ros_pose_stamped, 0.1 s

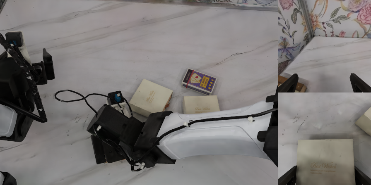R 185 83 36, 42 33 -85, 41 -90 -15, 94. L 369 343 121, 94 29 -19, 28 -96 -9, 94. Camera -111 9 707, 55 4 -83, 8 -100 1
right_pose: {position: {x: 0.1851, y: 0.0827, z: 0.0359}, orientation: {x: -0.943, y: -0.186, z: -0.247, w: 0.126}}
right_gripper: {position: 0.0936}
left_pose: {position: {x: 0.3694, y: 0.3430, z: 0.1210}, orientation: {x: -0.768, y: -0.080, z: -0.623, w: 0.125}}
left_gripper: {position: 0.0936}

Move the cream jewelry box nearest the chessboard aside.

right_pose: {position: {x: 0.1872, y: 0.0871, z: 0.0355}, orientation: {x: -0.938, y: -0.210, z: -0.269, w: 0.063}}
